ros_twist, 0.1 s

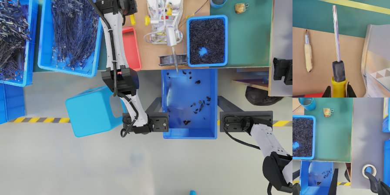R 270 -270 323, 47 0 -88, 2 -100 1, 92. L 525 265 97, 23 -11 -97, 12 -98 14, 17. Camera 257 61 1032, -12 16 -98, -4 -99 -16

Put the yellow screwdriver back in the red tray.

right_twist: {linear: {x: 0.000, y: 0.000, z: 0.000}, angular: {x: 0.00, y: 0.00, z: 0.00}}
right_gripper: {position: 0.092}
left_twist: {linear: {x: -0.140, y: 0.035, z: 0.010}, angular: {x: 0.10, y: 0.02, z: -0.29}}
left_gripper: {position: 0.000}
